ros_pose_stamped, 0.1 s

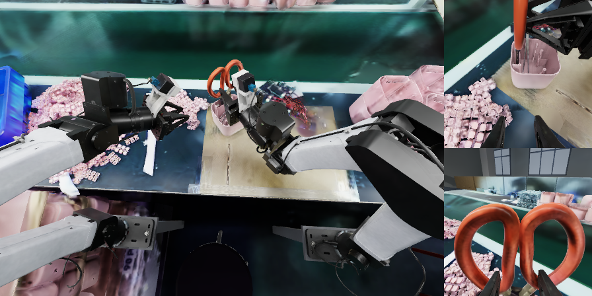R 387 15 155, 82 57 -1, 57 -82 1, 40. L 313 141 135, 50 -66 -56, -80 -61 1, 32. Camera 48 3 565, 36 5 -93, 5 -100 -3
right_pose: {position: {x: 0.3868, y: 0.0152, z: 0.1546}, orientation: {x: -0.677, y: -0.215, z: -0.673, w: 0.206}}
right_gripper: {position: 0.0397}
left_pose: {position: {x: 0.3129, y: 0.1415, z: 0.1349}, orientation: {x: 0.793, y: -0.390, z: 0.418, w: 0.213}}
left_gripper: {position: 0.0316}

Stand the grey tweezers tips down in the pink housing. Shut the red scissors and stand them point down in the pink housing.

right_pose: {position: {x: 0.3638, y: -0.0046, z: 0.1873}, orientation: {x: -0.656, y: -0.211, z: -0.692, w: 0.215}}
right_gripper: {position: 0.0387}
left_pose: {position: {x: 0.3128, y: 0.1414, z: 0.1349}, orientation: {x: 0.793, y: -0.390, z: 0.417, w: 0.213}}
left_gripper: {position: 0.0318}
